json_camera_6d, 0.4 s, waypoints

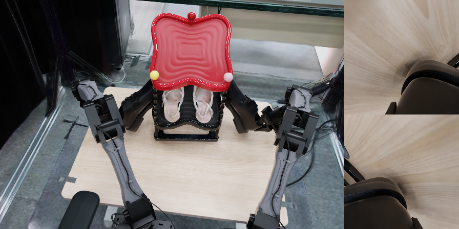R 346 52 1217, -63 40 66, 56 83 4, 18. L -214 43 1212, 56 49 67, 60 -80 9, 15. Camera 974, 1 -68 -73
{"right": {"position": [0.346, 0.052, 1.217], "rotation": [0.532, -0.392, 0.751, 0.561, 0.827, 0.035], "gripper": 0.018}, "left": {"position": [-0.214, 0.043, 1.212], "rotation": [-0.580, -0.353, 0.735, 0.595, -0.799, 0.086], "gripper": 0.015}}

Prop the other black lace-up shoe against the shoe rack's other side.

{"right": {"position": [0.336, 0.051, 1.224], "rotation": [0.543, -0.423, 0.725, 0.577, 0.816, 0.045], "gripper": 0.000}, "left": {"position": [-0.209, 0.038, 1.221], "rotation": [-0.609, -0.385, 0.694, 0.586, -0.808, 0.065], "gripper": 0.001}}
